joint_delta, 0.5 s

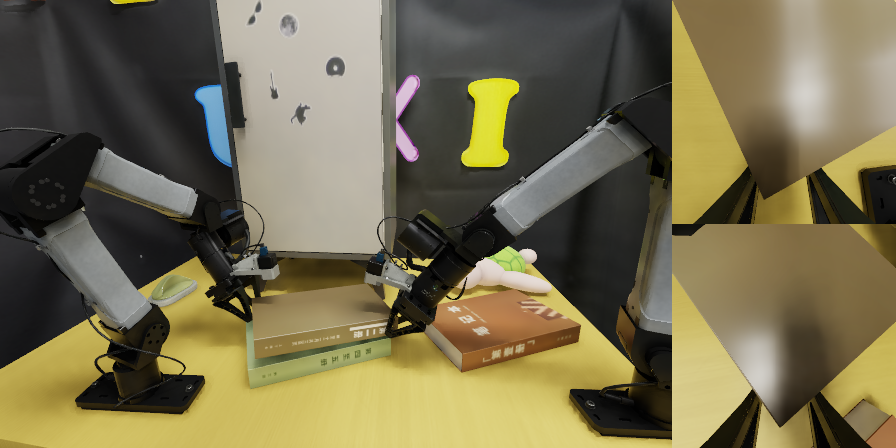R joints 68 90 47 -10 -4 -4, 131 -38 64, 15 58 -80, 96 -28 -2, 46. L joints -20 71 39 -52 30 73, 158 254 76, -7 -50 -86, -99 10 3, 45. Camera -411 -2 414, 96 12 -26, 11 -99 -5

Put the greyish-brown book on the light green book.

R512528520555496500498 L519498462550541530499
